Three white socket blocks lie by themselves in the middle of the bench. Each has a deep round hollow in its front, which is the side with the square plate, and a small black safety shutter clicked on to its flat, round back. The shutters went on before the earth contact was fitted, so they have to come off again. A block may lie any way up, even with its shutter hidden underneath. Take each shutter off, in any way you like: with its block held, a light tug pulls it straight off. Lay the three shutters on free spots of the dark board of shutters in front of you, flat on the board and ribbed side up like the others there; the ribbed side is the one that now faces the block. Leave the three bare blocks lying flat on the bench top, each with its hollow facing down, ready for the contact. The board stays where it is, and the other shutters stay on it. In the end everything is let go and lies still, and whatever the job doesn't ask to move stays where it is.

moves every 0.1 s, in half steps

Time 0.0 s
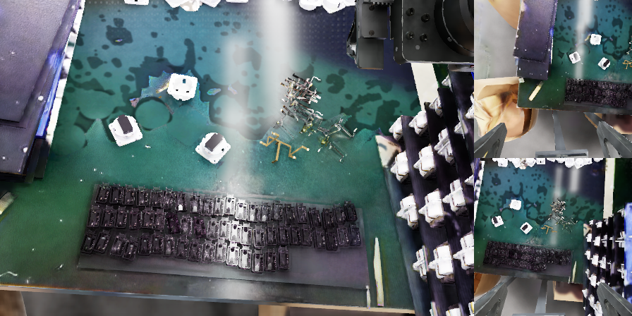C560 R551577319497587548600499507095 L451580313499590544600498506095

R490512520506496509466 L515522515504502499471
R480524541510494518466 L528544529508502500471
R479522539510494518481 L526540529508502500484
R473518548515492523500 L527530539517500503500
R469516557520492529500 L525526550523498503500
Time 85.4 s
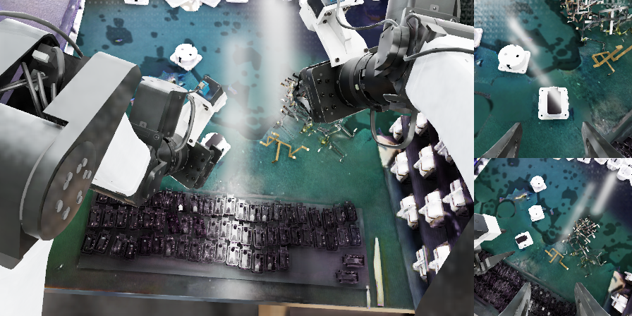C560 R545624343475583549589500546047 L512665343545569556580497440063

L517522515
L518522517505498503500
L511514516
L508510517
L507510515
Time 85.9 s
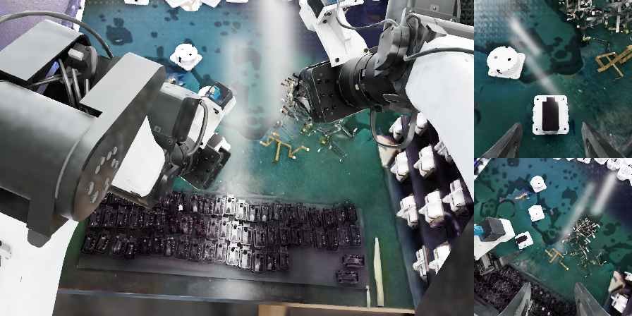C560 R545624343475583549589500546047 L515669346544569558580499440063

L507512515
L506510509
L506510507
L504512507
L506514509
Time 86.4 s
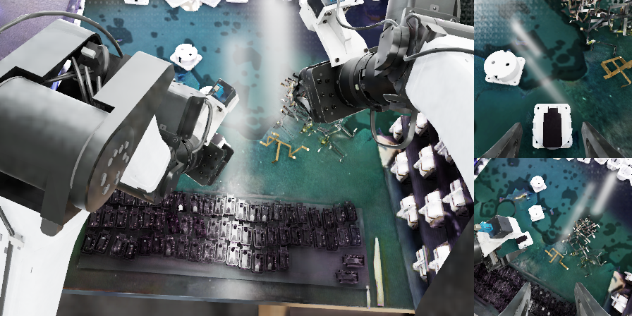C560 R545624343475583549589500546047 L517671348543569558580500441063

L503512505
L502506502
hold
hold
hold
R494498499491508504500 L500500500500500500470
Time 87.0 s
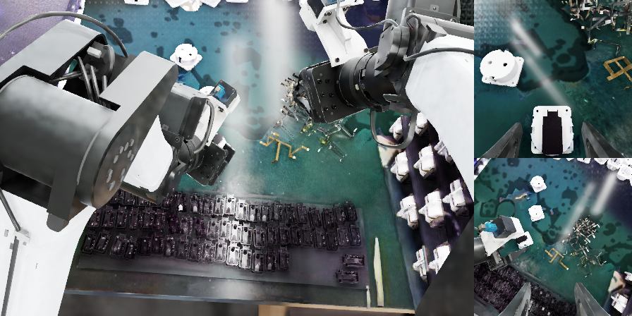C560 R545624342475583549589500546047 L517672349543569558581500441057

R489498498482514510500 L500500500500500500470
R483496497473522516500 L500500500500500500483
R482494502468528521500 L498502500500500500492
R475498499462530524500 L498484498500502500492
R474500493458534525500 L498468498500502500492
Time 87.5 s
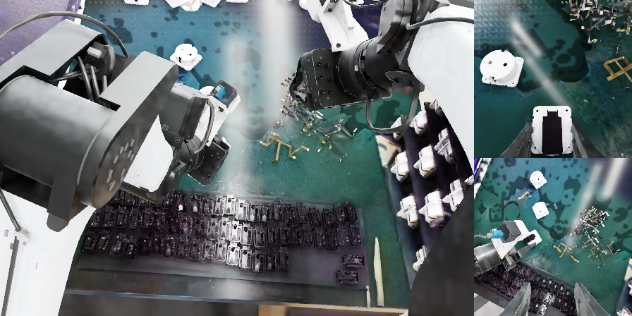C560 R543623342472588539594515532047 L517672349543569558581500441041

R471500490457534527500 L495448497505506497490
R469498488455534528500 L493430495511512496490
R469498488455534530500 L491422488521520492490
R467498488455534530500 L486428480526530488490
R467498486453534528500 L481432477532536485490
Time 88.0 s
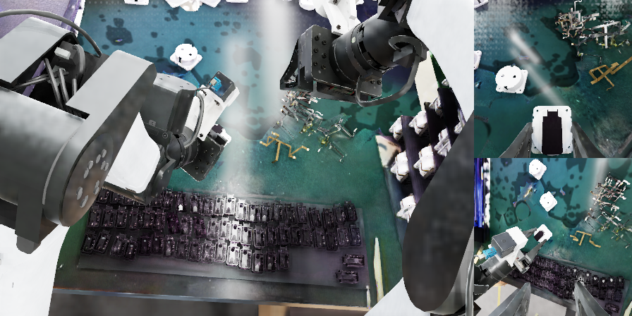C560 R539622341464590524593535506047 L516663347550563560576502435041

R465498487453534528500 L486426480539540482490
R465496487453534528500 L494414481545544481490
R464496485453534528500 L498406482549548478490
R464496483453532530500 L500400482551550479490
R464496485453532530500 L498402478551550479490
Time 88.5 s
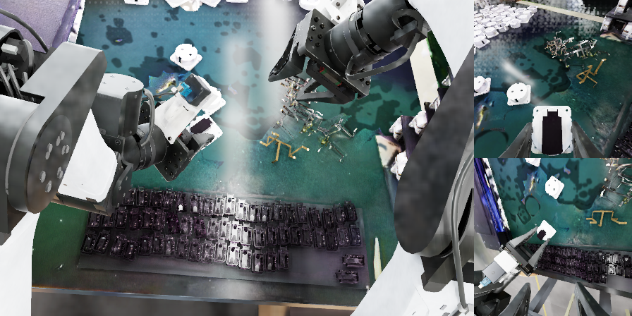C560 R535621341453588511585548477047 L511654345568544559562508422041

R466496485453532530500 L498404472551550479490
R467494488453534528500 L497408466551550479490
R467492488453534528500 L497410464549550480490
R467492488453534528500 L496416460547548480490
R469492488453534528500 L496428460543546483490
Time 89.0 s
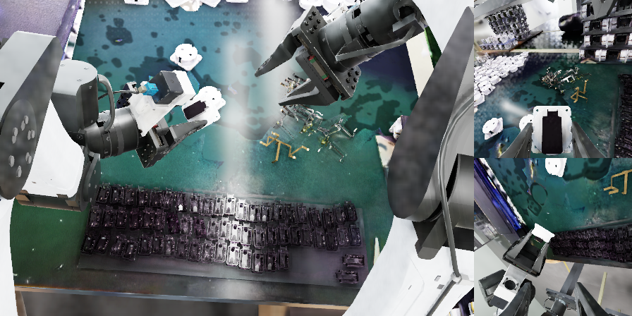C560 R529620339440580500569552450047 L509640343585520550545524414041

R469492490451534530500 L496438460540544486490
R472490492451534530500 L497462468527532490490
R472490494451534530500 L499476476517522494490
R470490492453534528500 L500488482509514496490
R470490492453534528500 L499494486504510499490
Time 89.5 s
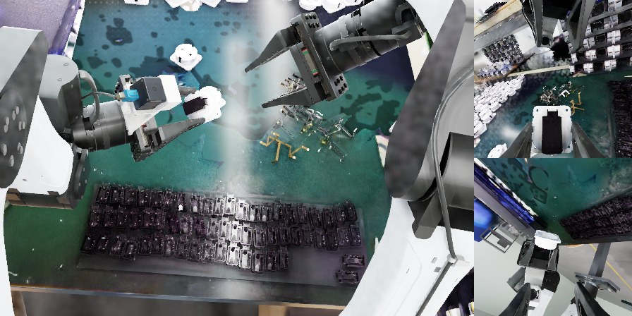C560 R525618339428569496549547426047 L509634340591509539534534413041

R468496492458528525500 L498498488502506500490
R465506491460524523500 L496498491
R463520489467516517500 L496498493
R465524491476510511500 L497500495
R466524495485506507500 L499500496
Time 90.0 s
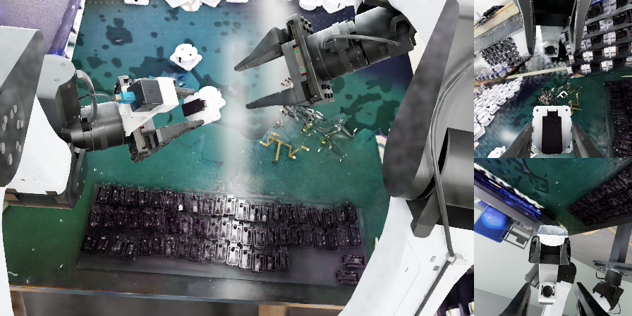C560 R520619338421561495535538414047 L508633339592508537533535412041

R471520498489504504500
R475516499493502504500
R478514501495502503500
R477514499
R477514497
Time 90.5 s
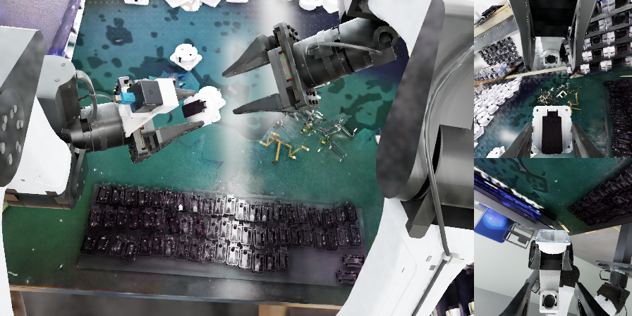C560 R517622338420560495533536413047 L508634339592508537532534412041

R481508498
R485502497
R489500496 L498496502
R491500496 L498496502
R491498494 L498496502
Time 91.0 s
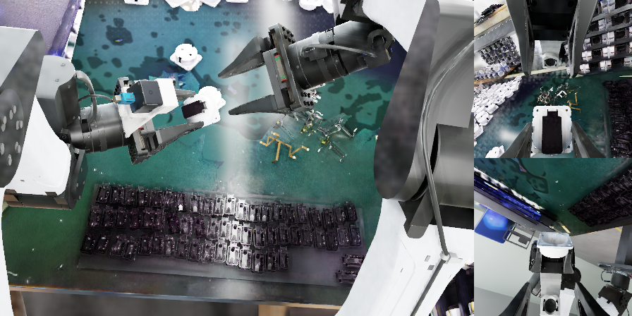C560 R516623338420560495532536413047 L508634339592509537532534412041

R491498494
R491498494
R495500495
R497500496
hold
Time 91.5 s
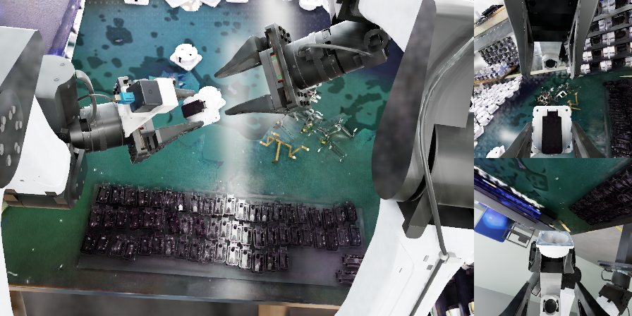C560 R515623338419559494532536412047 L508634339592508537532534412041

hold
R496508499
R490516500496498499500
R484520499
R480524502
R480528504
R481528508
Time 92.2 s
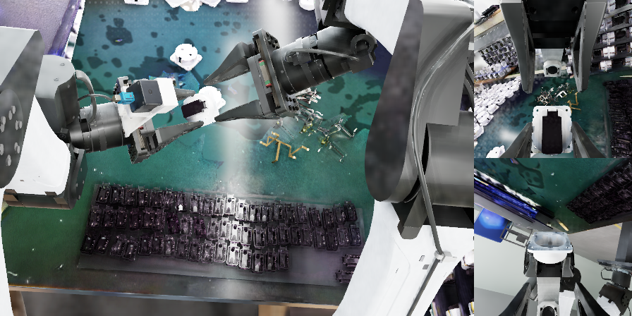C560 R511625336420559491534533412047 L508634339592508537532534412041

R488520511
R490518510
R490518510
R488518509
R486518509
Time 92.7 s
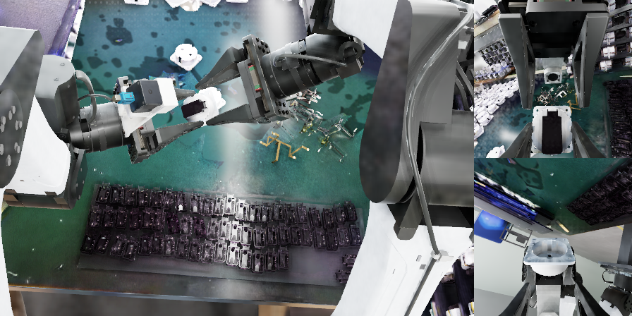C560 R509627336420559491534533412047 L508634339592508537532534412041

R486518509
R492514510
R496510509
R498506511
R500506508
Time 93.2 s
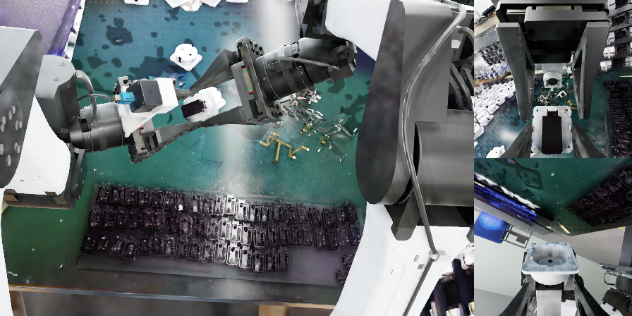C560 R507628336420559492533533412047 L508634339592508537532534412041

R500506508
R500506508
R499506506
R499506504
R500506502
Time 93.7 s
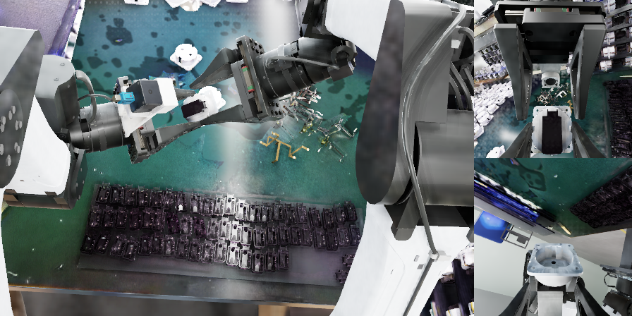C560 R507628337420559493533535412047 L508634339592508537532534412041

R500506500
R500504500
R500504498
hold
hold
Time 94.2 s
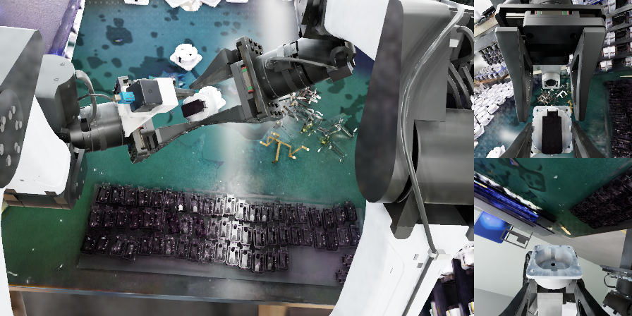C560 R507629337420559493533534412047 L508633339592508537532534412041

hold
R500502500498500500462
R500500500498500500462
R500500500498500500480
R502498500498500500495
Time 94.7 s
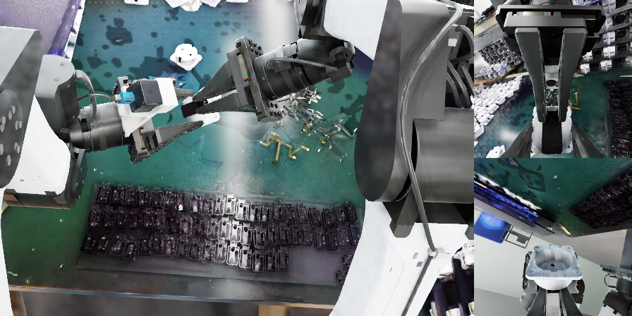C560 R507629337420559493533534412015 L508634339592509537533534412041

R502498500498500500495
R502498500498500500495
hold
R502498500500500500504
hold
R502498500500500500490
R497492496 L505504503
R494488493500500500504 L507508507
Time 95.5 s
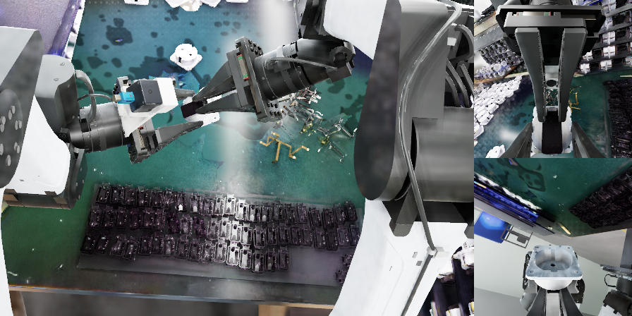C560 R507629337419559492533534412015 L508634339592509537533534412041

R489480488 L513516512
R484474483 L517522515
R492462479 L518526519
R499452478500500500490 L518530517
R525438481502500500504 L516528509
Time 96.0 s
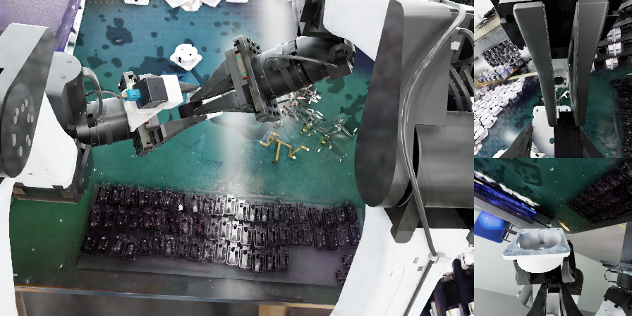C560 R506627335419558490533531411014 L509635342592507538533538413041

R549428492 L513530501494500499490
R545436499508500500500 L508528498492502500490
R537462490512498487500 L494536522482494504490
R523492475509496474500 L483546544473488508490
R522506467511496463500 L472560561464482514490
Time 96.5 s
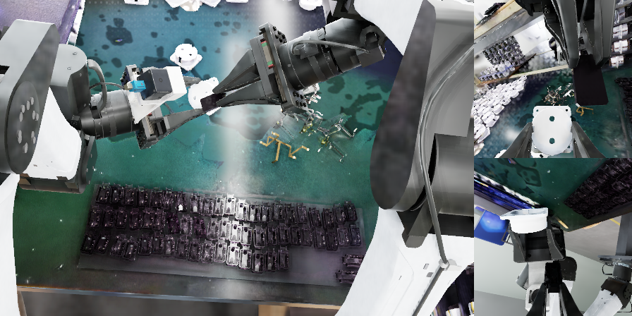C560 R513621334422562491533529410015 L509636347591509540534537413041

R528514466511498455500 L465570568459480517490
R529518474512500457500 L463572557458480515490
R533522481511500455500 L460574555456480515490
R536526484513502454500 L462580553454480516490
R534524487513502456500 L463580550456482515490
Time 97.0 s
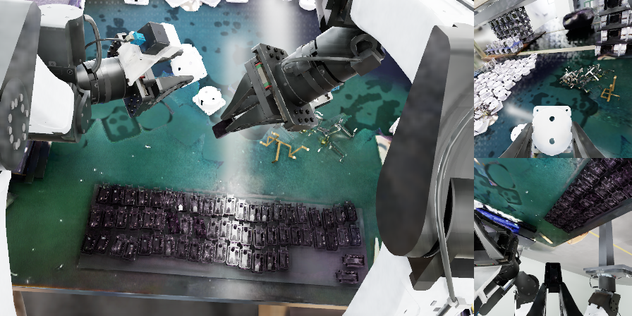C560 R517625327438577489541521411015 L502639363584523549543528414041

R536522486513502454500 L461588551452480516490
R536522488515502452500 L461598549450480516490
R537522490515502454500 L464594544452480514490
R538522488515504454500 L462594545452480516490
R541522492517504452500 L460594543450478516490
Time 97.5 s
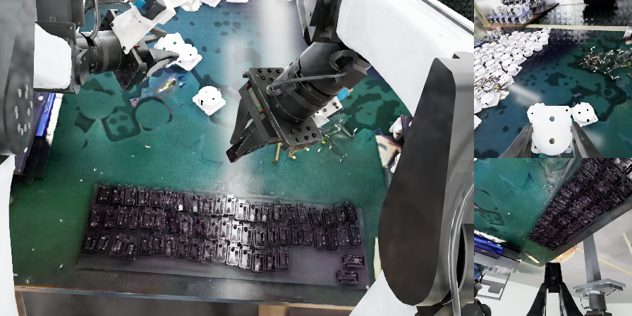C560 R521630321458590489546511412015 L496646378574540554552518416041

R541520492515504454500 L459590541452480516490
R542520493517504454500 L459592541452478514490
R543520493517506452500 L457596539450478514490
R542518495517506454500 L462596532452480514490
R546520495518506449500 L461602530452480514490
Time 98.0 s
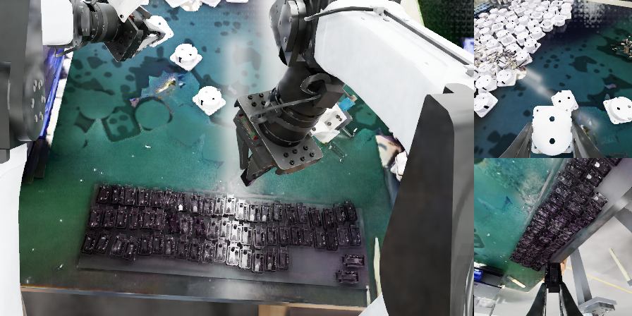C560 R525635316480597489548500413015 L488652393562555556560511421041

R549522492519506445500 L461606528449478512490
R554526487520506439500 L468612515455482509490
R557524488522506436500 L476616495460486506490
R560522492523506434500 L487614474465492501490
R562520493523506434500 L494604473473494499490
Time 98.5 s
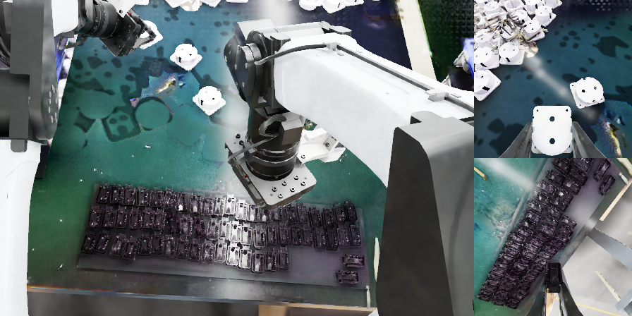C560 R531642308513599490548485414015 L484663399554566552566504425041

R562522493527508435500 L497580476479496498490
R562524493530506437500 L498558480485498497490
R562530495537506439500 L501546484487498497490
R560536502541504442500 L501544484487498497490
R559544508550500447500 L501544484487498497490
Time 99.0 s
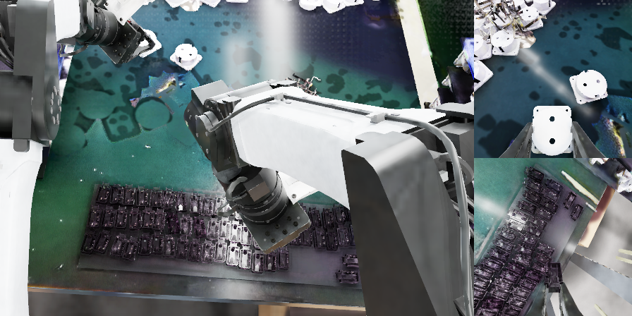C560 R540650300545589497543476413015 L484666398553568551567503426041

R554546515555498452500 L501544484487498499490
R540528526552498465500 L501540484489500498490
R532520534551498471500 L501528487491500498490
R526516537552498475490 L501512494
R528518525546496474504
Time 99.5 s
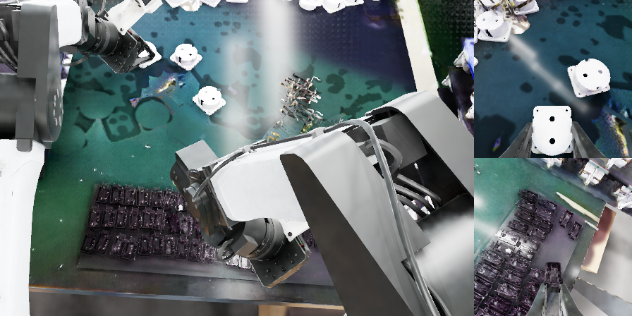C560 R546659298561578513542483411014 L483672396554570548568498426041

R525512521540496477500
R520506527539496482500
R516502527538498484500
R517500523535498483500
R516500519533498483500
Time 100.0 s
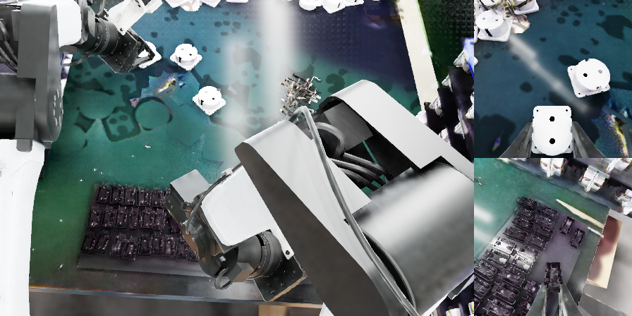C560 R549664298567571522542489410015 L483672396554570547568498426041

R516498517531496483500
R516498517530496486500
R512492518526498488500
R510488520525498491500
R508484519521498492500
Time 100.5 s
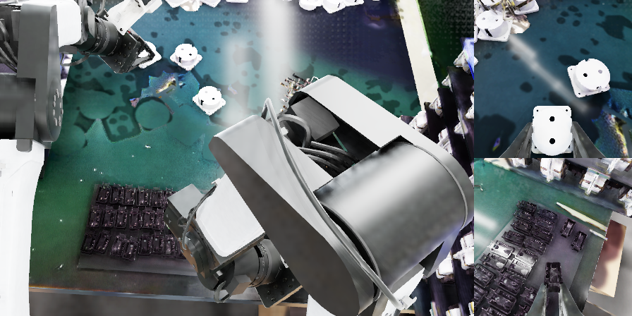C560 R550666298569567527542493410015 L483672396554570547568498426041

R508484517519498492500
R509484514517498492500
R509484514517498492500
R509486512515498493500
R506488511511498494500
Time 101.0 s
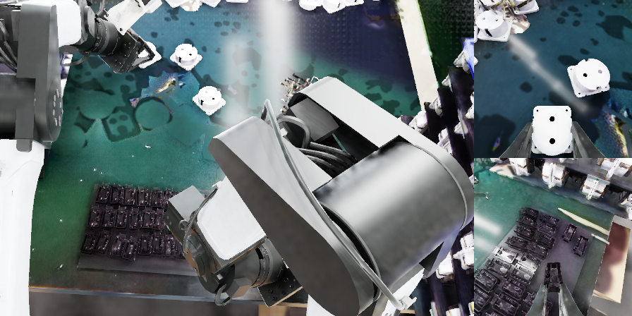C560 R551665299571564531543496410015 L483672396554570547567498426041

R502490508507498496490
R501494504504498499504
hold
hold
hold
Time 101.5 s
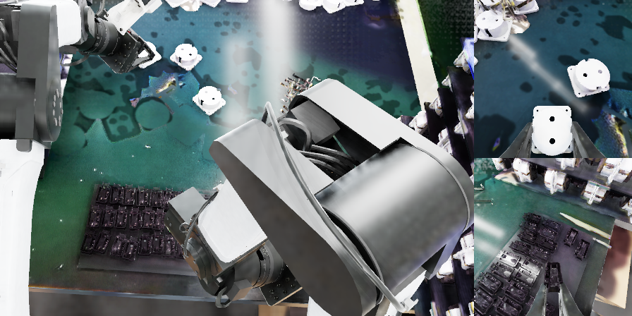C560 R551664300571562533543498410015 L483672396554570547567498426041

hold
hold
hold
hold
R505516493 L500500500500500500524
R511530485 L500500500500500500524
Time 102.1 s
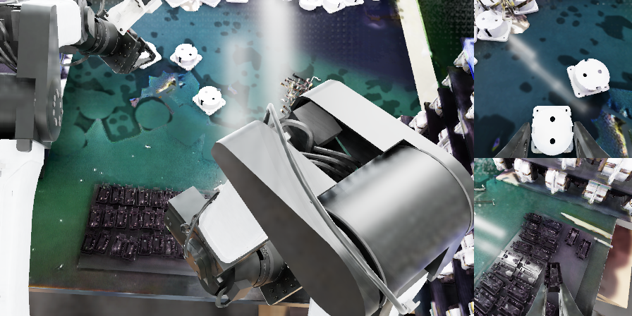C560 R551664300571562534543500410015 L484672396554570547567498426055

R514540481 L495486495500500500517
R514546481 L490470490
R506538491 L483452485
R502530498 L478434482
R498524502 L480412490
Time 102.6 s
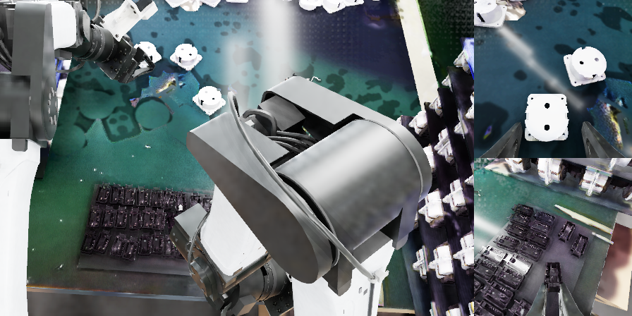C560 R553670298571562534544499410015 L482672393554571545568494427063

R500518500 L483402497509500502500
R503512495 L490410500509502502500
R503508495 L493428495507502503500
R505508493 L494442493
R505508493 L494446491
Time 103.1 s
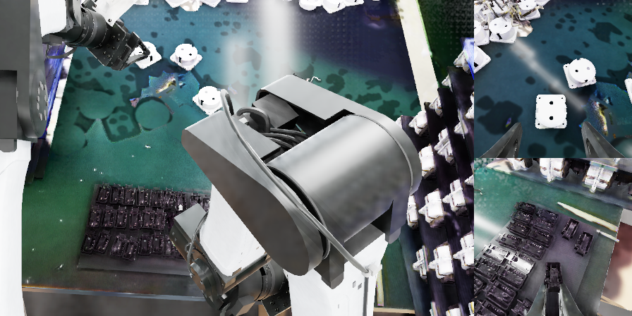C560 R553671298570562535544501410015 L480664393554570546568496426063

R505508493 L493442493
R505506493 L491436496
R503504495 L491434498
R502502498 L494440499
L496448499
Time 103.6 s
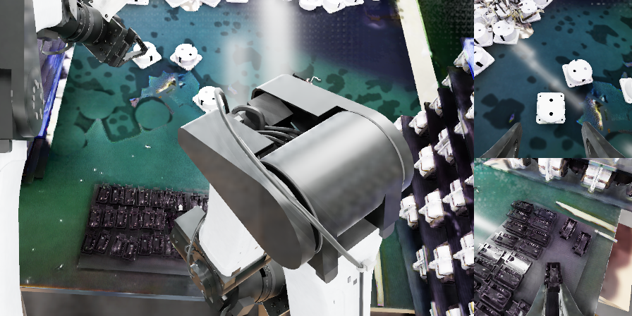C560 R553672298571562534544499410015 L479661392554570546568496427063

L498454498
L498454498
L498454498
L498454498
L496458503
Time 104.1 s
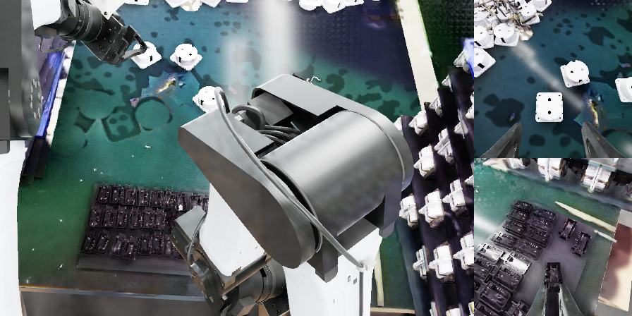C560 R554672298571562534544499410015 L479658392554570546568497426063

L497470505
L498490500
R500502498500502500490 L500506498
R500502498500502500504 L499510496
L500510498
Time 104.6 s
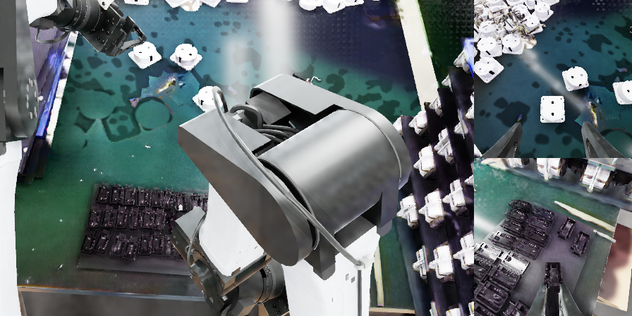C560 R554672297571562533544498410015 L479655392554569548567499426063

L500508498
L500508498
L500508498
L500508500
L500506500
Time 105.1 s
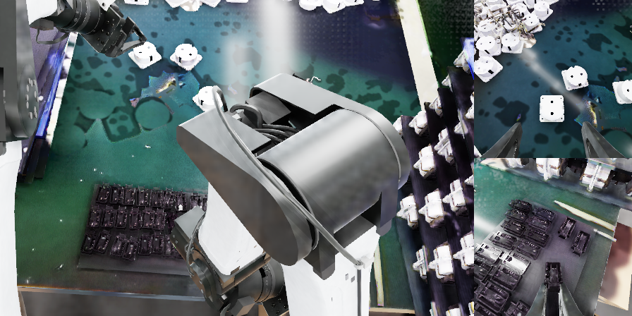C560 R554672297571562533543498410015 L479655392554569548567498426063

L500504500
L500504500
L500504500
L500504500
L500504500
L500504500
L500504500
L500504500
R500498502500500500514 L500504500
R500498502500500500513 L500504500
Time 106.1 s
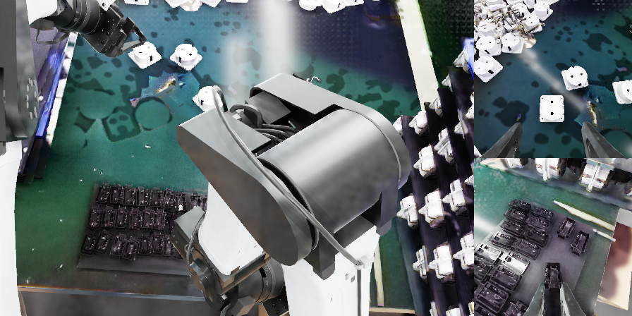C560 R554672297571562533543498410022 L479655392554569548567498426063

R500500502500498500509 L500504500
L500504500
hold
L500504500
R498490500
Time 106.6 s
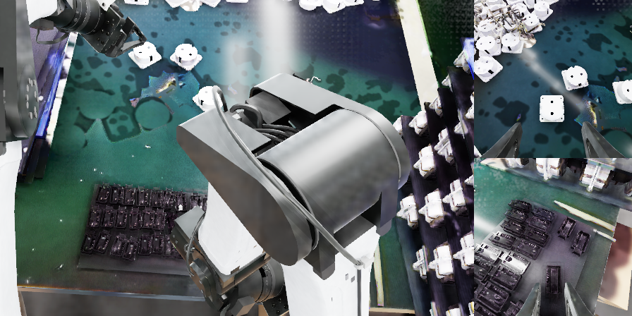C560 R554672297571562533543498410027 L479655392554569548567498426063

R498482498
R495468497
R495458495
R494450491
R493446487
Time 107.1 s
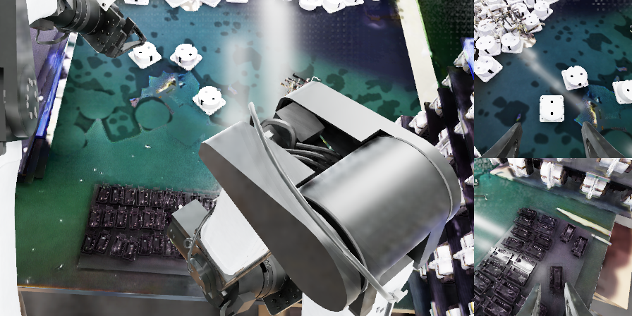C560 R552666298570562534544500410027 L479655392554570548567498426063

R498462488
R500478490
R504492489
R501494494
R498496498
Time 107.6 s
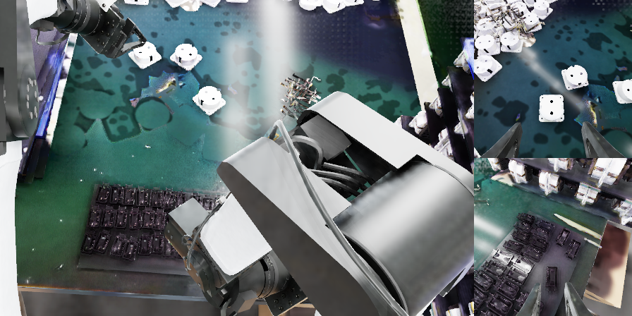C560 R553662297571562533544498410027 L479655392554570547567498426063

R496496499
R496498501
R496498501
hold
hold
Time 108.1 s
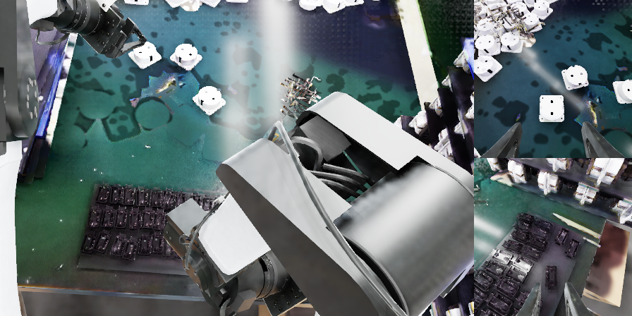C560 R552662296571562533543498410027 L479655392554570548567498426063

hold
hold
hold
hold
hold
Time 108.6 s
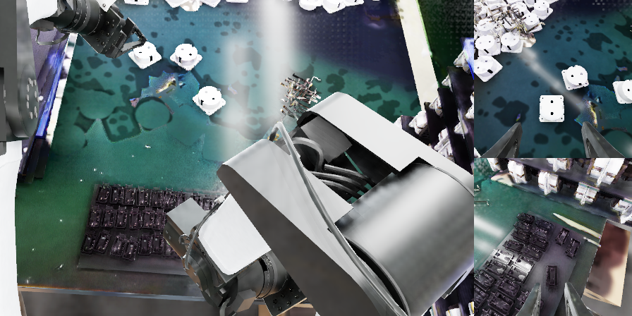C560 R552662296571562533543498410027 L479655392554570548567498426063

hold
hold
hold
hold
hold
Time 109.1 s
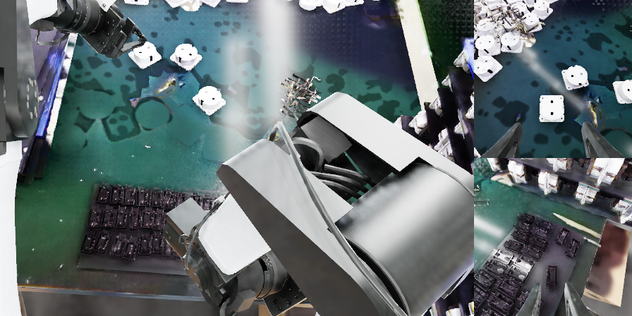C560 R552662296571562533543498410027 L479655392554570548567498426063

hold
hold
hold
hold
hold
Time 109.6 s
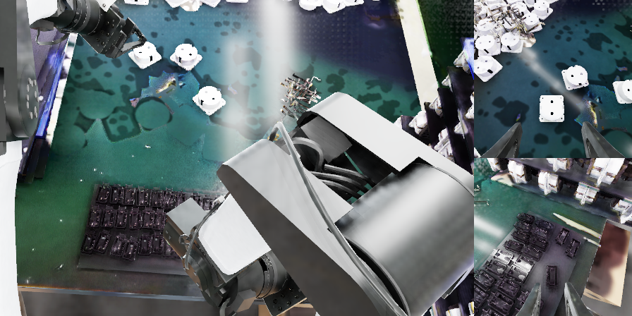C560 R552662296571562533543498410027 L479655392554570548567498426063

done
